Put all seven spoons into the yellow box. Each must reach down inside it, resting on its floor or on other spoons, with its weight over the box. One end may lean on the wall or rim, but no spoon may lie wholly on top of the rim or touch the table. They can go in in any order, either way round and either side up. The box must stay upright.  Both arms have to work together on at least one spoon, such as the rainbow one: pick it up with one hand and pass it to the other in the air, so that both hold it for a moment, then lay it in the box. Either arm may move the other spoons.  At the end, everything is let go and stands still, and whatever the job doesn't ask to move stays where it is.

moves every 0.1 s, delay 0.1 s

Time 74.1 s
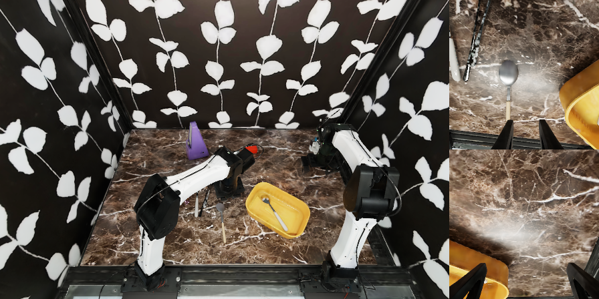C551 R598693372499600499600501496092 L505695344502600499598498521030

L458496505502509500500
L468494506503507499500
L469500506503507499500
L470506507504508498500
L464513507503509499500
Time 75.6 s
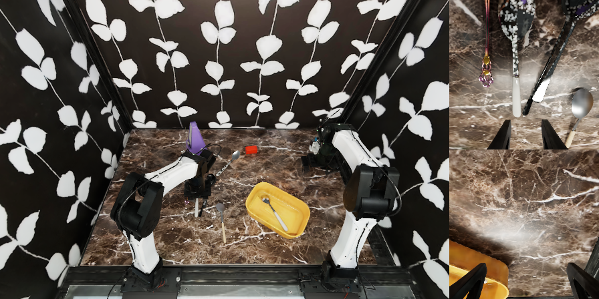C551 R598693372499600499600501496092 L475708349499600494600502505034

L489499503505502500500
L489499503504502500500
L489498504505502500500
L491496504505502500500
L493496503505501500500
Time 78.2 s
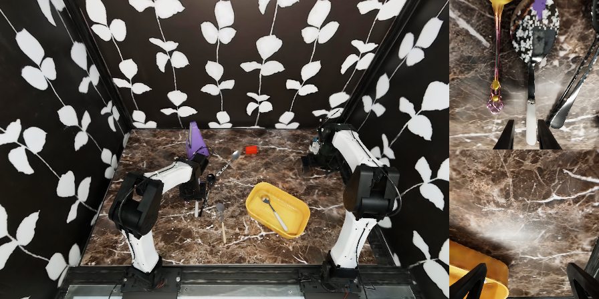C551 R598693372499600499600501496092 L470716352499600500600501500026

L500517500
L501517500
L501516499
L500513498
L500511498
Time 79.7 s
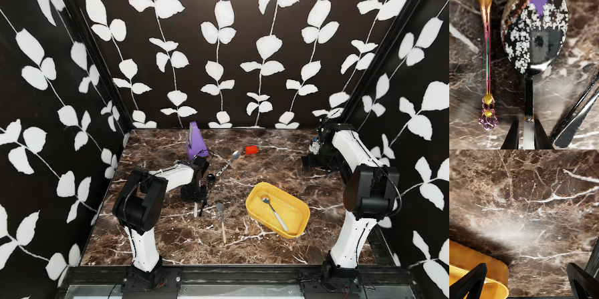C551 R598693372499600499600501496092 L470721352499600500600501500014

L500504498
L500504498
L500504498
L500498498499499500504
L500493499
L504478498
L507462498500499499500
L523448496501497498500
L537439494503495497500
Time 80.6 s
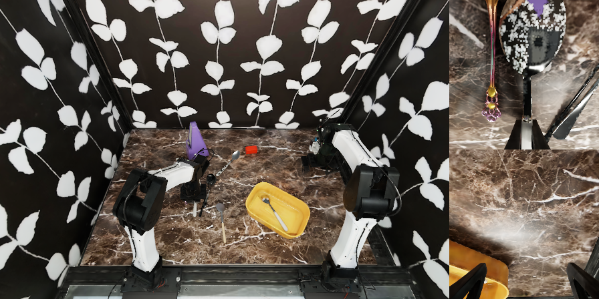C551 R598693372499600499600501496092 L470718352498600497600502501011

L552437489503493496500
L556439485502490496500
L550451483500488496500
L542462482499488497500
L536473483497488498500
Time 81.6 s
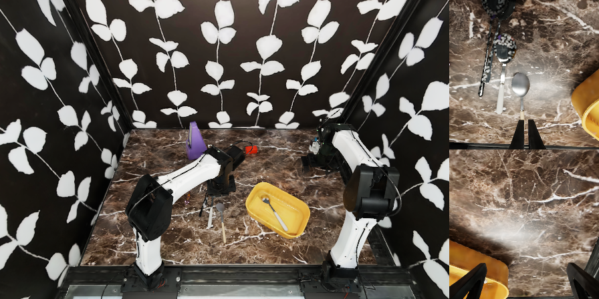C551 R598693372499600499600501496092 L499696347502600502599497510005

L503493502
L498493498501502499514
L493493493501503499505
L483498483500507500517
L476501475500510501514
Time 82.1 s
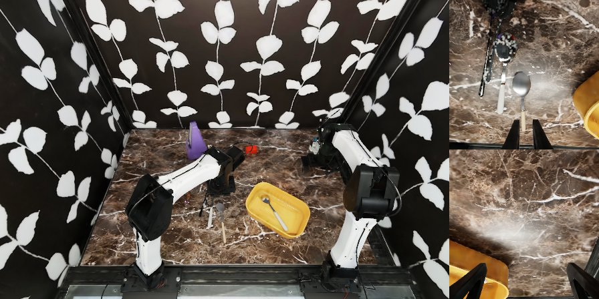C551 R598693372499600499600501496092 L498697346501600501600499509017

L480496480502509499510
L487498489503509498518
L492502496504508497518
L493507497503507498510
L494506498503506498500
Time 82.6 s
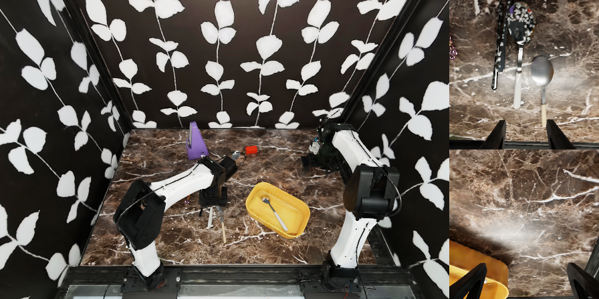C551 R598693372499600499600501496092 L490702338498600497600502499045

L496501500504506497500
L498497502505505497500
L498496503505504497506
L499496503504503497506
L498497503504503497500
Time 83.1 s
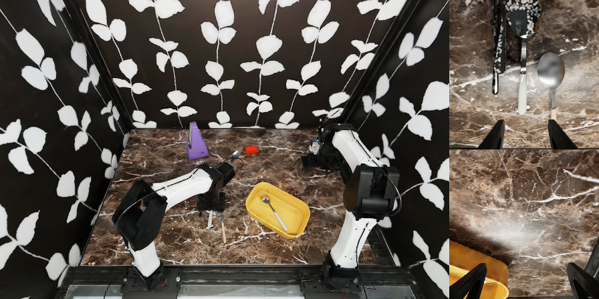C551 R598693372499600499600501496092 L488707336497600497600503494050

L498498502503503498500
L498497502503503498500
L499494503503502497500
L499493503503501498500
L500492503503501498500
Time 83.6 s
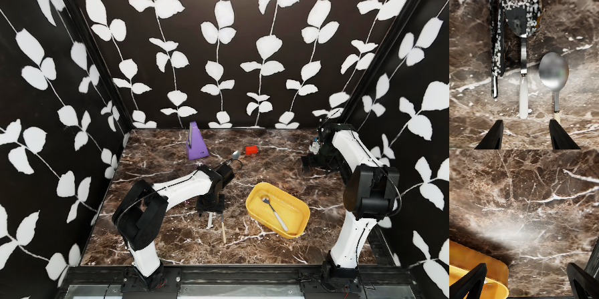C551 R598693372499600499600501496092 L488709336497600497600502492051

L500491503503501498500
L500491502503501498500
L500492502503501498500
L499494502
L499497501
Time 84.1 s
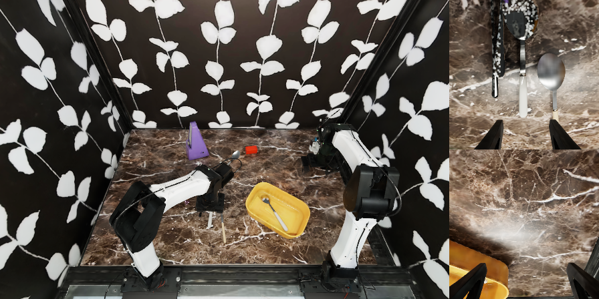C551 R598693372499600499600501496092 L488707337499600499600501491051

hold
hold
hold
L498507499499502501493
L496514499499504501493
L495523499498504501491
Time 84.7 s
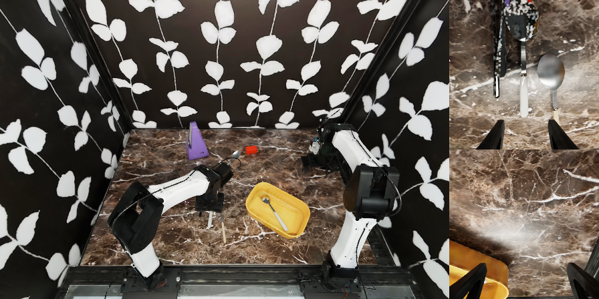C551 R598693372499600499600501496092 L487707337499600500599501490047

L496527501498503501495
L499525502
L502524502
L502521502
L502519502
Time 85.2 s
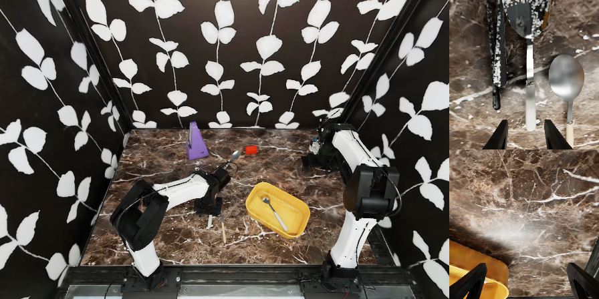C551 R598693372499600499600501496092 L485715336498600499599501487040

L502518501
L501517501
L501517500
L501517499
L501516499
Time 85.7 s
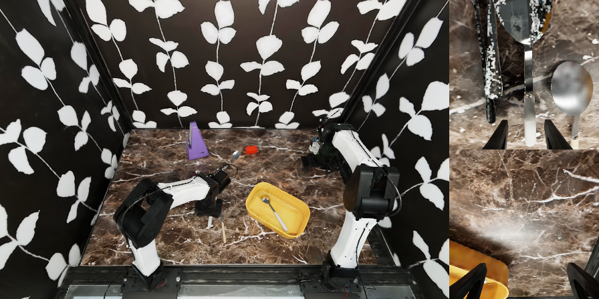C551 R598693372499600499600501496092 L486719337499600499599501487040

L501513499
L501510499
L501508498
L500508498
L500506497
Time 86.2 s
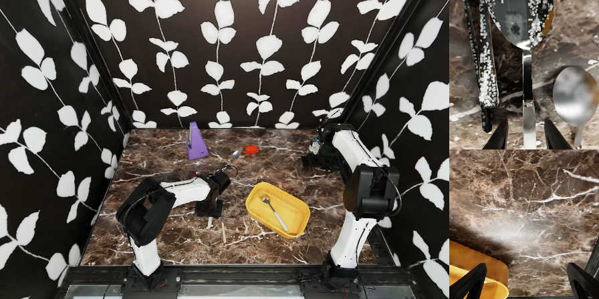C551 R598693372499600499600501496092 L486721337499600500599501487040

L500505498
L500505498
L500505497
L500505498499499501467
L500505497498499501467
L500505497498499501484
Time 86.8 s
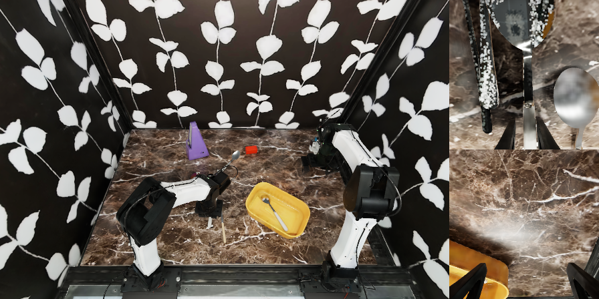C551 R598693372499600499600501496092 L486721337499600500599501487018

L500505497
L500505497
L500505497
L500500497498500501504
L499495497
L502479498499499500500
L505464498
L520449498500495499500
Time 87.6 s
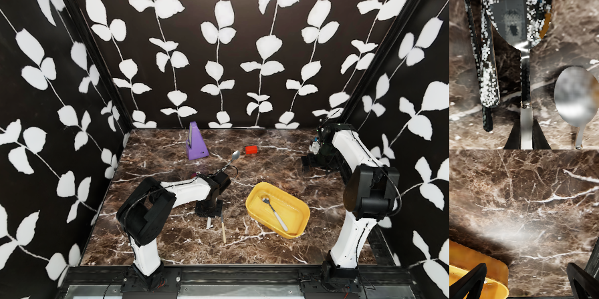C551 R598693372499600499600501496092 L486720337498600499599502487012

L534438499502492496500
L547434496503489495500
L551435492501486495500
L546450490500484496500
L541467488498485498500
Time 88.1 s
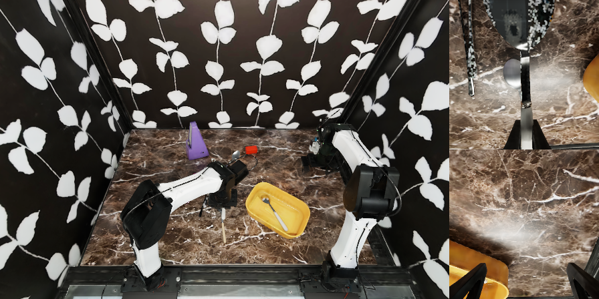C551 R598693372499600499600501496092 L503699338504600504600496494012

L535482487496485499500
L522489490496489500500
L526489493498489498500
L532489494499489496500
L543490495500489495500
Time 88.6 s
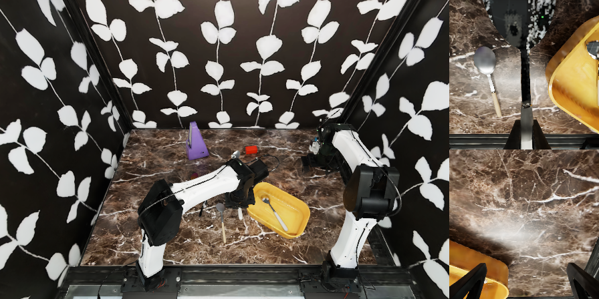C551 R598693372499600499600501496092 L516695335504600503600496507012

L537492494500492495500
L536492494500491495500
L537491495500490495500
L545490496500489493500
L537492496500491494500
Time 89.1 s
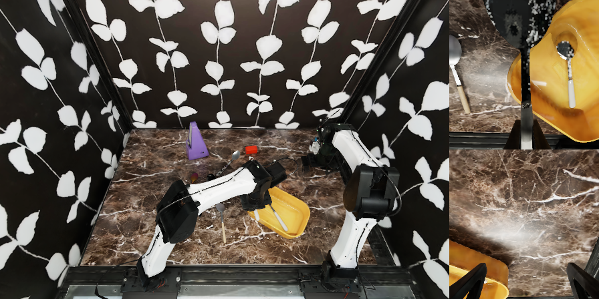C551 R598693372499600499600501496092 L532695334509600504598491517012

L535494494499491495500
L537495495499490496500
L544496496499489495500
L531496494499492496500
L522508493498492499500
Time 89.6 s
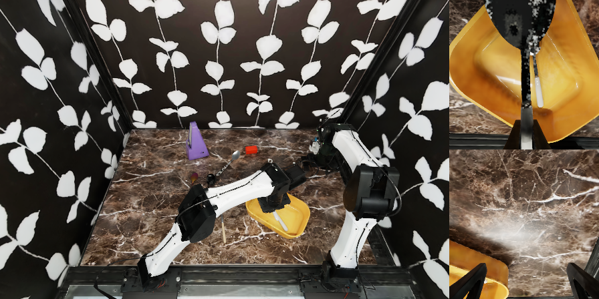C551 R598693372499600499600501496092 L549696333515599506595484527012

L518517494498490500500
L523521497498490499500
L519526498498491499500
L516523498499493499500
L513517499500494498500
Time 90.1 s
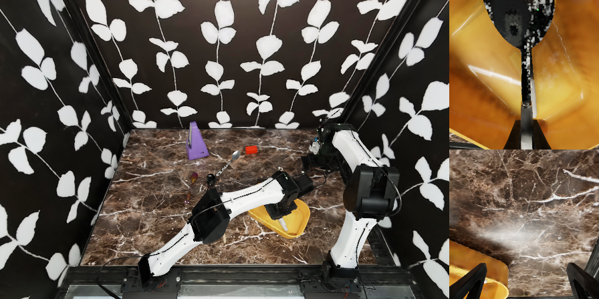C551 R598693372499600499600501496092 L555707331511599504592488536012

L511514500500495498500
L510513500500496498500
L507512499500497499500
L505511498
L504510497
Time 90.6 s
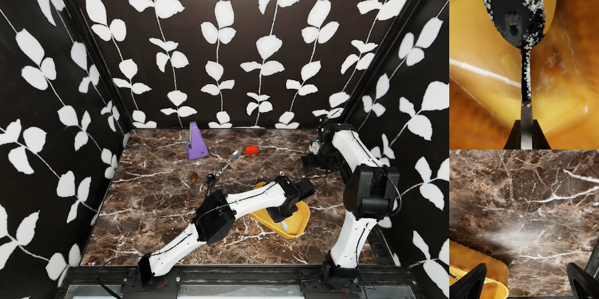C551 R598693372499600499600501496092 L557713331512599504590488541012

L504509497
L504509497
L504510497
L503508497
L503505498
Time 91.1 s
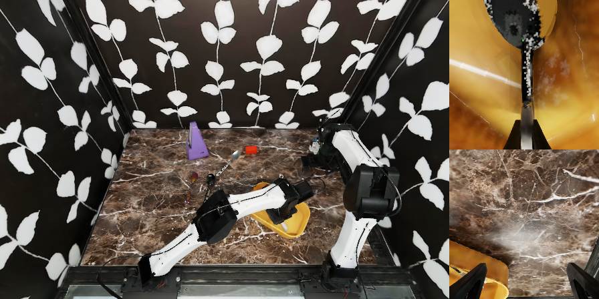C551 R598693372499600499600501496092 L558716331512599504590488542012

L503502498
L503500498
L503500498
L502500498
L502500498
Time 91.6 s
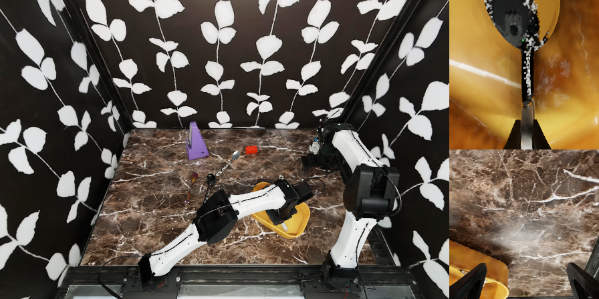C551 R598693372499600499600501496092 L558717331512599504590487542012

L502499498
L502499499
hold
hold
hold
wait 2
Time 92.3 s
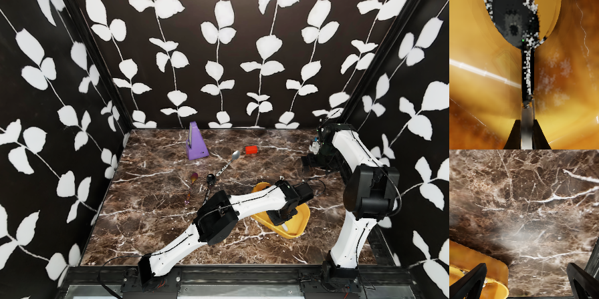C551 R598693372499600499600501496092 L558718331512599504590487542012

hold
hold
hold
L499499501500499500514
L499499501500499500512
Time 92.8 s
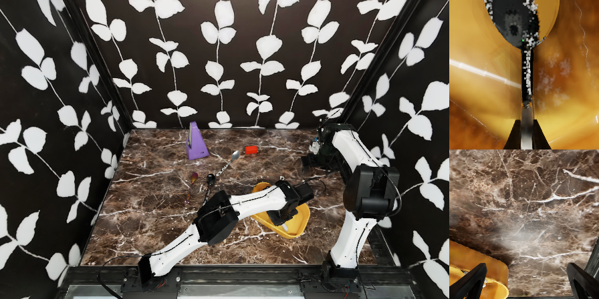C551 R598693372499600499600501496092 L559718331512599504590487542014

L499499500500499500507
hold
hold
hold
L499491500
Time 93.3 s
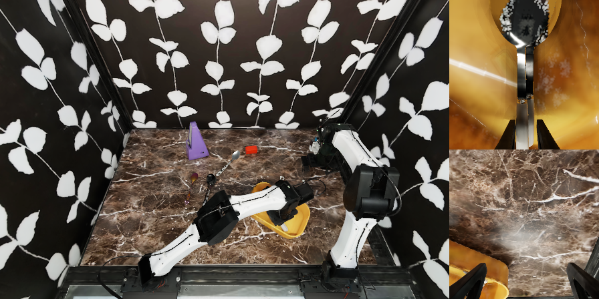C551 R598693372499600499600501496092 L559718331512599504590487542024

L499483501
L495463501501502500500
L491446502501504499500
L477440502502508500500
L464435502502512500500
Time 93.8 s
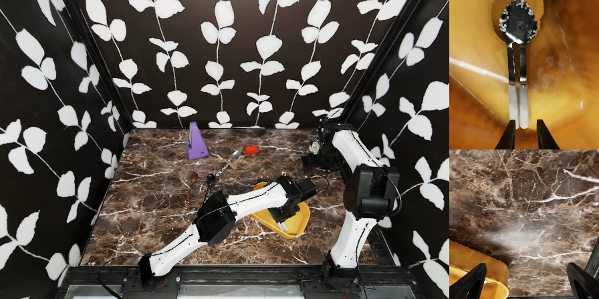C551 R598693372499600499600501496092 L559710331513599504590487541024

L454444503502514501506
L449457506502513501506
L449474507501512502500
L451487506500513502500
L456490506501513501500
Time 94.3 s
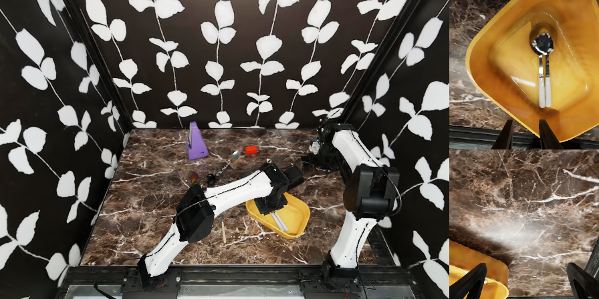C551 R598693372499600499600501496092 L541695332509600504595491529029

L457489506501513499500
L471485505502511497500
L471485506502511496506
L469487505501511497506
L459490504500512499500
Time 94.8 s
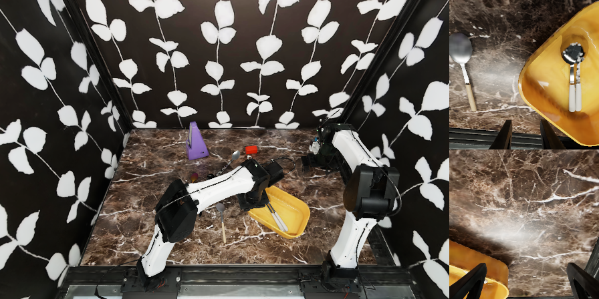C551 R598693372499600499600501496092 L525695334504600502598495518033

L468489505500510498500
L468488504501510498500
L466490503501511498500
L458492502500512499500
L467491503500510498500
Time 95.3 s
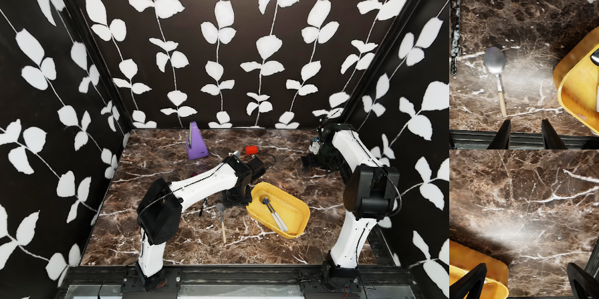C551 R598693372499600499600501496092 L510695336501600500600499509034

L469495504501511498506
L467502502500512498506
L460508501500513499500
L460512504500513499500
L465515505501514498500
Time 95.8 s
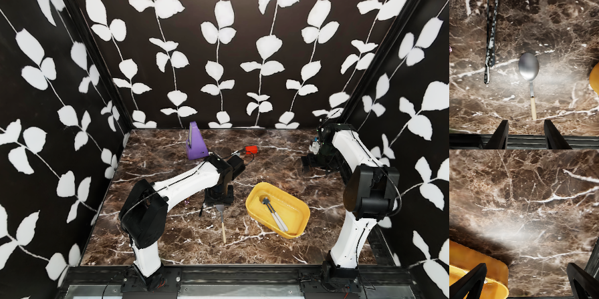C551 R598693372499600499600501496092 L494697338498600498600502499040

L468519506502514498500
L477514506503512497500
L478515507504512497506
L479517510505512497505
L477519509504511498500
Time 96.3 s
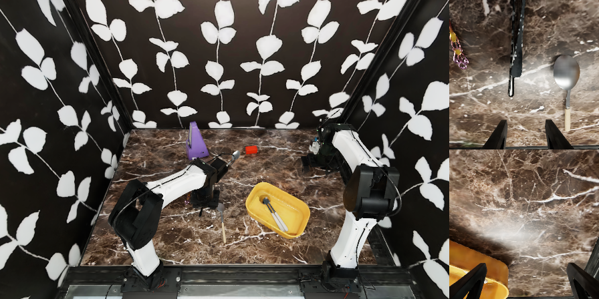C551 R598693372499600499600501496092 L481707339496600495599503487044

L483521508504509498500
L491520508504507497500
L496518506504505497500
L498517506503504498500
L499516504503503499500
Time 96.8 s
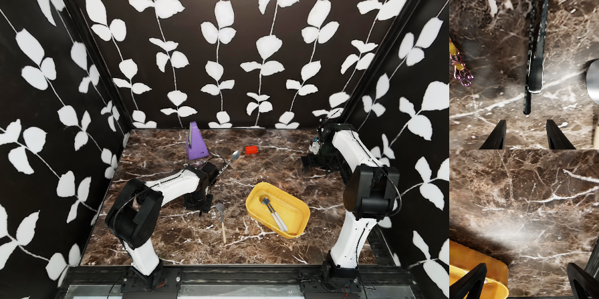C551 R598693372499600499600501496092 L476715340497600497598503480045

L499516503
L498514502
L499512502
L499509501
L499509500500501499500
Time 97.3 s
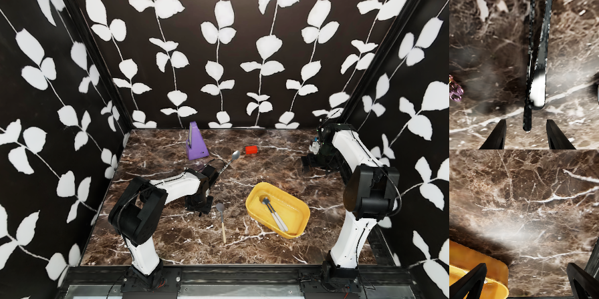C551 R598693372499600499600501496092 L476719341497600498598503479045

L499510498
L499510498
L499508497
L499505498
L499505498
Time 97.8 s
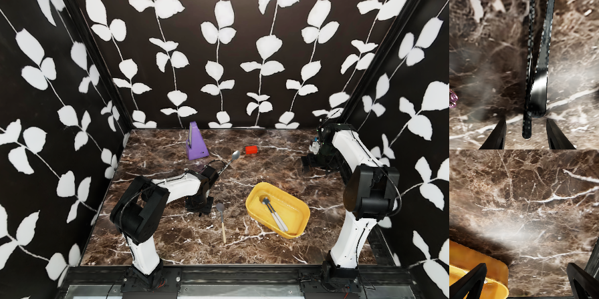C551 R598693372499600499600501496092 L476721341497600499598503479045

L499505498
L499505498
L499505498
L499505498
L499505498
L499505498500500499460
L499505498500500499460
L498505497500500500476
L498505496499501500490
L498505496499501500490
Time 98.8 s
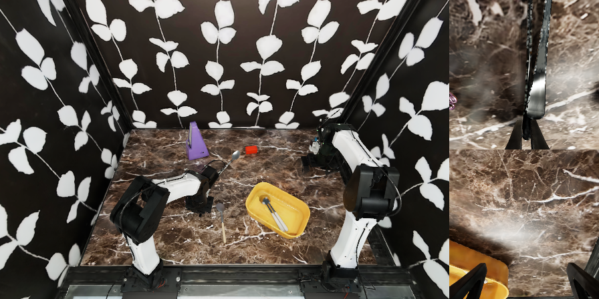C551 R598693372499600499600501496092 L476721342498600499598502479010

L498504496499500500490
L492497498
L486489500499500501490
L485482500
L488475499
L493455500
L497438503503501499490
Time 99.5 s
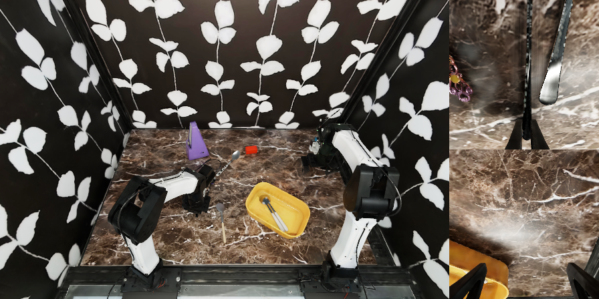C551 R598693372499600499600501496092 L473719341496600496598504480010

L499427504503502498490
L500425501502503499490
L506444496499510500490
L512463492498516501490
L519481491498522501490
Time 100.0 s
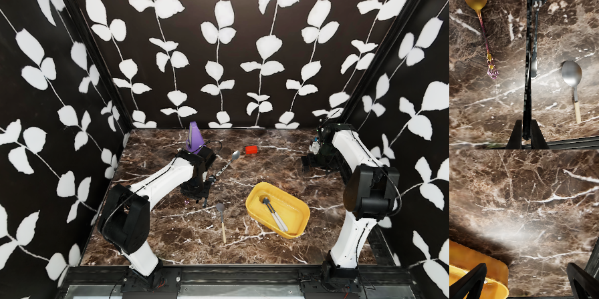C551 R598693372499600499600501496092 L476696345499600501597502476010

L527490493498527500490
L530495499499528499490
L533496502500529498490
L534495504501529498490
L536494504502530497490
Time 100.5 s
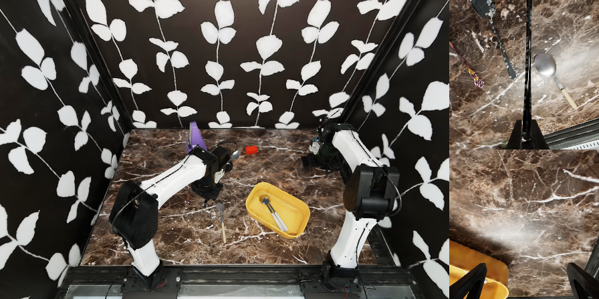C551 R598693372499600499600501496092 L486694344497600500585502447010

L536494504502530497490
L535494503502530497490
L535494504502530497490
L535494504502530497490
L536495504502530497490
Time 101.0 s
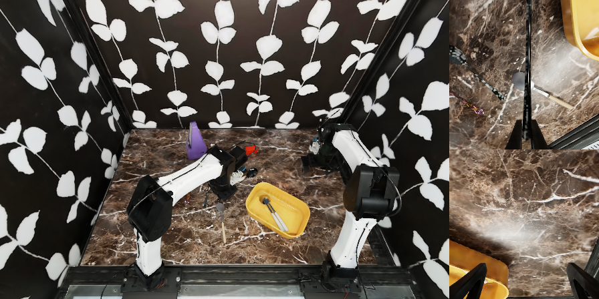C551 R598693372499600499600501496092 L500693346499600502560502420010

L536495503502530498490
L536495503502531498490
L535495503502531498490
L534495503502530498490
L534495503502530498490
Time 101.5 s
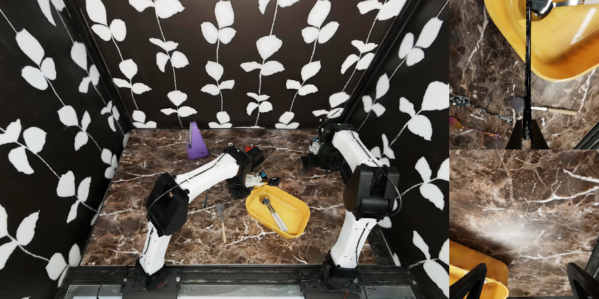C551 R598693372499600499600501496092 L514694348502600504528504404010

L535495502502531499490
L535495502502531499490
L533497501502530500490
L531500500501530500490
L522514499499524502490
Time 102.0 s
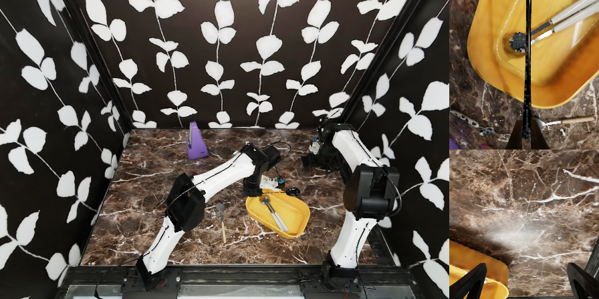C551 R598693372499600499600501496092 L529694350505600507492507401010

L516528498497519504490
L507526497497513504490
L505527498497508503490
L505522499498505501490
L505522499498503500490
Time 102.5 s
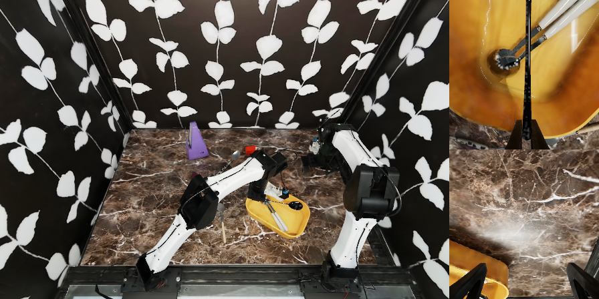C551 R598693372499600499600501496092 L533704350499600503474503403010

L504525498497502500490
L503525498497502501490
L504520498
L504515499
L503513498
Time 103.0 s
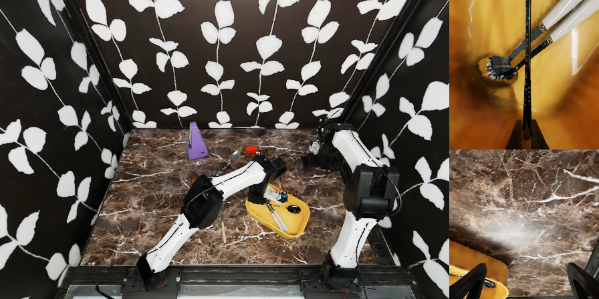C551 R598693372499600499600501496092 L533711350497600502473501404010

L503512498
L503512498
L503512499
L503511498
L502509498
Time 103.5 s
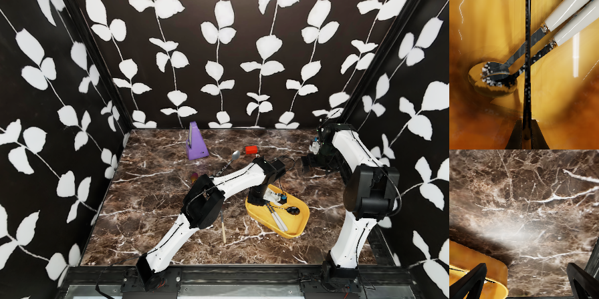C551 R598693372499600499600501496092 L534715350498600502473501404010

L502507498
L501505498
L501505497
L501504497
L501504497
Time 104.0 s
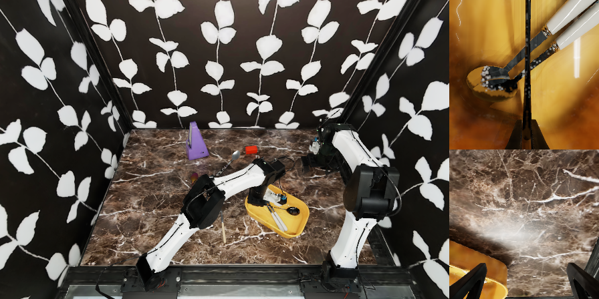C551 R598693372499600499600501496092 L534716350498600502472502404010

L501503498
L501502498
L501501498
hold
hold
